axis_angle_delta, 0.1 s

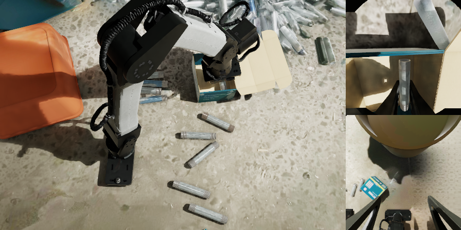R 277 -273 307, 44 0 -90, 1 -100 0, 94. L 283 467 24, 18 25 -95, 97 13 21, 20. Camera 145 1 750, -1 42 -91, 100 3 0

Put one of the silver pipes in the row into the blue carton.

right position: 0.0 0.0 0.0
left gripper: 1.1
